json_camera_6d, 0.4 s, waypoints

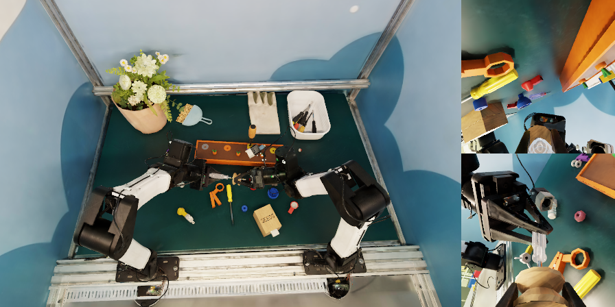R 29 92 904, -97 12 23, 22 -7 97, 41. L -50 82 920, 75 14 65, 12 -99 7, 17. Camera 935, 1 -49 -87
{"right": {"position": [0.029, 0.092, 0.904], "rotation": [-0.133, -0.990, -0.040, 0.219, -0.068, 0.973], "gripper": 0.041}, "left": {"position": [-0.050, 0.082, 0.920], "rotation": [-0.652, -0.027, 0.758, 0.124, -0.990, 0.072], "gripper": 0.017}}

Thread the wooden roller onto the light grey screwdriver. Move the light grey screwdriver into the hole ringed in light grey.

{"right": {"position": [0.028, 0.091, 0.904], "rotation": [-0.128, -0.991, -0.043, 0.219, -0.070, 0.973], "gripper": 0.000}, "left": {"position": [-0.050, 0.082, 0.921], "rotation": [-0.652, -0.027, 0.757, 0.123, -0.990, 0.071], "gripper": 0.000}}
